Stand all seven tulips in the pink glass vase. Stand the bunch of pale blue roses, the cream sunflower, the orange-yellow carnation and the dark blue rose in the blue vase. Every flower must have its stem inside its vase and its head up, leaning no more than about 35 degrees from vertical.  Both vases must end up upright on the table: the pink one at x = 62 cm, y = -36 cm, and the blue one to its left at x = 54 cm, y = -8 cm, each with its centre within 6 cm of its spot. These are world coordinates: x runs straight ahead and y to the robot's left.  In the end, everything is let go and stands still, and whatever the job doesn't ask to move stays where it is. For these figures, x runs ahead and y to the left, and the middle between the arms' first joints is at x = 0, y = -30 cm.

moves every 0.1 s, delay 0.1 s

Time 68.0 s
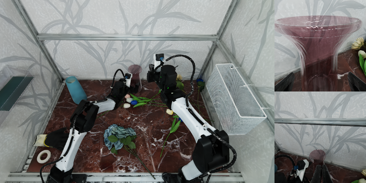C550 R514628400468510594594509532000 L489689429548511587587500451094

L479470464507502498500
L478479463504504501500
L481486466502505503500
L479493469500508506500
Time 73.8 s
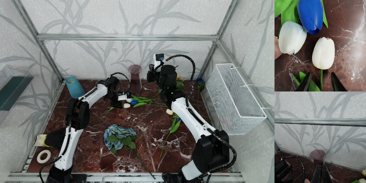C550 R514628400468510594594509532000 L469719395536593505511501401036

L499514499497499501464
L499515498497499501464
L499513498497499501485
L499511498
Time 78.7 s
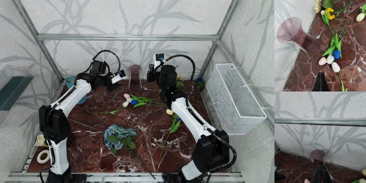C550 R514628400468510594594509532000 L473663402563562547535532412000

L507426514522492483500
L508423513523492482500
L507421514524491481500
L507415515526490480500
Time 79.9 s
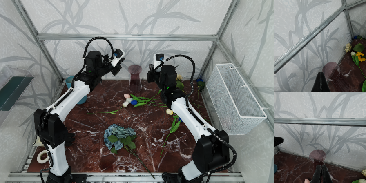C550 R514628400468510594594509532000 L479619413566504575564548440000

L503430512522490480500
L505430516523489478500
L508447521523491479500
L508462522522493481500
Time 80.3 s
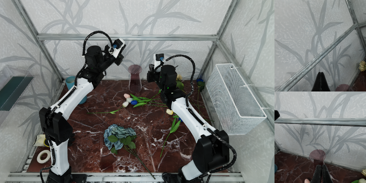C550 R514628400468510594594509532000 L483604418561481577574548453000

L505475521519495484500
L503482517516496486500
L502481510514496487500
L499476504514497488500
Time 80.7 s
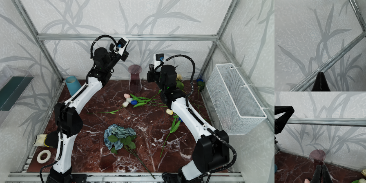C550 R514628400468510594594509532000 L487606427558468575578547460000

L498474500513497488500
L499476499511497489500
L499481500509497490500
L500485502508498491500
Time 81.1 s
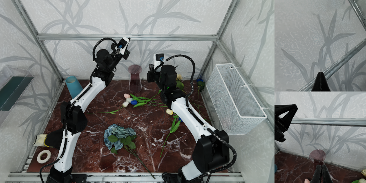C550 R514628400468510594594509532000 L487604428556459572581547464000

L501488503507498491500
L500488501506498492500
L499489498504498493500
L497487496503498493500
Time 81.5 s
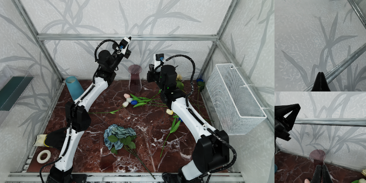C550 R514628400468510594594509532000 L488605430555455571582546466000

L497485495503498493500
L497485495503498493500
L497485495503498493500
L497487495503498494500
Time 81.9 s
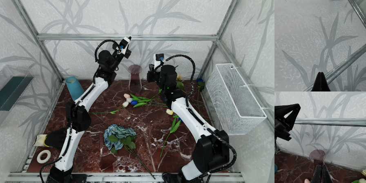C550 R514628400468510594594509532000 L488602430553453570583545467000

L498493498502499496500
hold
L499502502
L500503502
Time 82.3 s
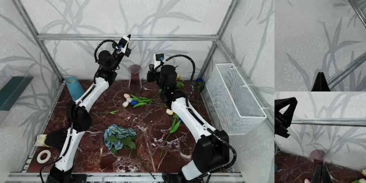C550 R514628400468510594594509532000 L487600429550449570585542469000

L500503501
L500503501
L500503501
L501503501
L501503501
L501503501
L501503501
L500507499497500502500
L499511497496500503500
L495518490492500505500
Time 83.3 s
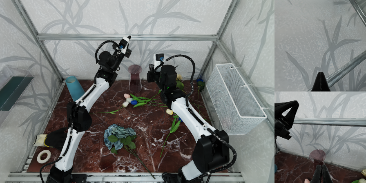C550 R514628400468510594594509532000 L489609431552455573584542466000

L488507476493501504500
L482492465494501503500
L480482460497501502500
L481480466498501501500
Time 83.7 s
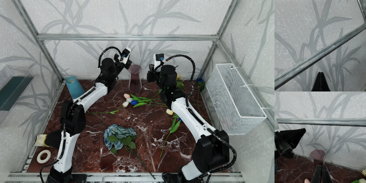C550 R514628400468510594594509532000 L487625428555475579580543458000

L482493471495501503500
L484506475491501505500
L485511479490501505500
L484513479488501506514
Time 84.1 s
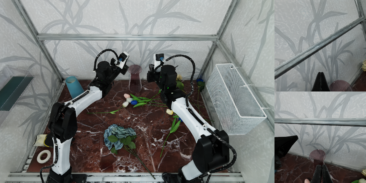C550 R514628400468510594594509532000 L484632421557487581577543453000

L483514479487501506506
L484510480489501505500
L485512479488501506500
L485515479487501506506
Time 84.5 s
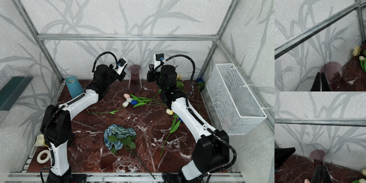C550 R514628400468510594594509532000 L480642416557504582574541447003

L486512481488501506506
L486515480487501506507
L485518480486501507505
L487513481488501506500
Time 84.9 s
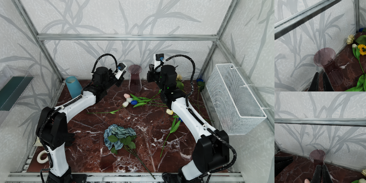C550 R514628400468510594594509532000 L477654411556524579570537439011

L486516481486502507505
L486518480485502507500
L487513481488502506500
L486516480487502507500
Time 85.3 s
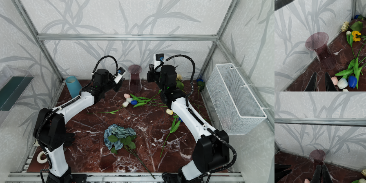C550 R514628400468510594594509532000 L475663408554539575568532434015

L487519479485502508500
L488512482488502506500
L488515481487502507509
L488518482486502508509
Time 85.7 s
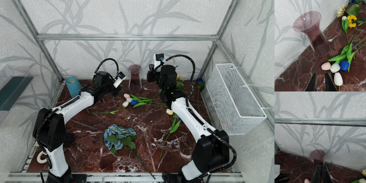C550 R514628400468510594594509532000 L472674403550555567566526429019

L490511485489502506505
L490515486487502507500
L489521487485502508500
L491518491488502507500
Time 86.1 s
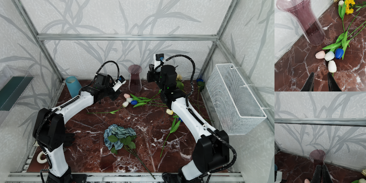C550 R514628400468510594594509532000 L469681398546567558564520426024

L490527488484503508508
L490532486482503509508
L492522490486502507500
L492523488486502507500
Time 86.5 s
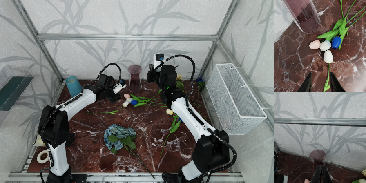C550 R514628400468510594594509532000 L467691395540580545562513423032

L492521488486502506500
L492519490486502506500
L494513492490502504500
L493510492491502504500
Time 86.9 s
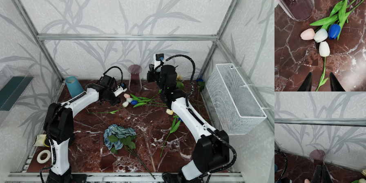C550 R514628400468510594594509532000 L466699392534588534561507421032

L494507493492502503500
L495507495493502503500
L495507495493502503500
L495506495494502503500
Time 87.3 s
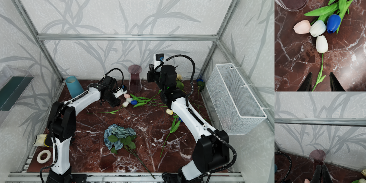C550 R514628400468510594594509532000 L465703390531591528561503420032

L495504496494502502500
L495503497495502502500
L496503497495502502500
L496502498496502502500
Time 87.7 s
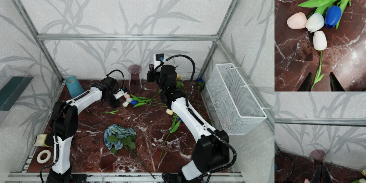C550 R514628400468510594594509532000 L464706389529593523560501420032

L496499498497502501500
L497496499
L497495500
L497494501
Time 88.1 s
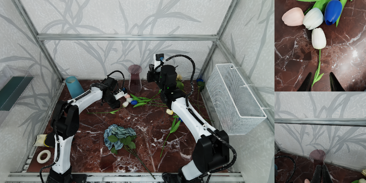C550 R514628400468510594594509532000 L464707388528594521560500420032

L497495501
L498496501
L499498499
hold
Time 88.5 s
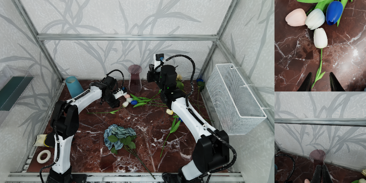C550 R514628400468510594594509532000 L463706389528594521559500419032

L502500498
hold
hold
hold
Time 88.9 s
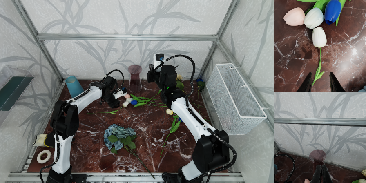C550 R514628400468510594594509532000 L463706388528594520559499419032

hold
L501503501
L502506502
L504515504
L507523506501501500500
L508526507
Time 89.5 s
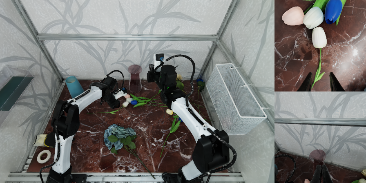C550 R514628400468510594594509532000 L463709389528594519559499419032

L509526505
L508522504501502500500
L507519502
L506514501
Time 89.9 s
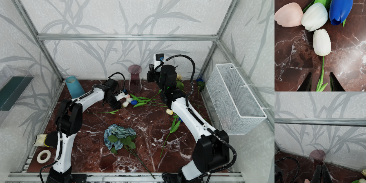C550 R514628400468510594594509532000 L464716391528594519559499419032

L506511500
L506510500
L507512499
L507514499
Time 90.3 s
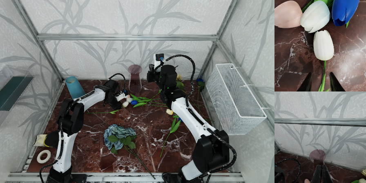C550 R514628400468510594594509532000 L465718392529594520558499419032

L507514498
L506512498
L505509498
L504506497
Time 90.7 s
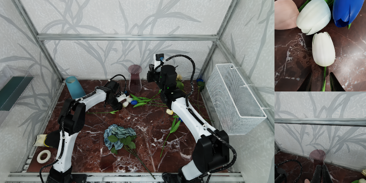C550 R514628400468510594594509532000 L466720393529594520558499419032

L504505497
L504505497
L504505496
L503505496
